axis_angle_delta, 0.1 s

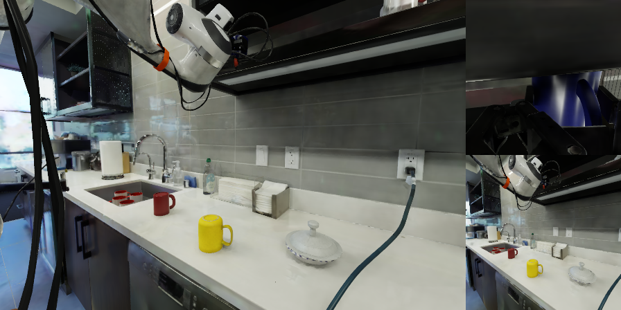R 703 96 707, 96 23 15, -24 97 4, 68. Camera 109 -429 359, 73 67 -9, 68 -74 0

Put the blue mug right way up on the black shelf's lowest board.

position: 1.7 0.4 -0.7; rotation: -0.82 -0.52 -0.23 2.5; gripper: 2.8
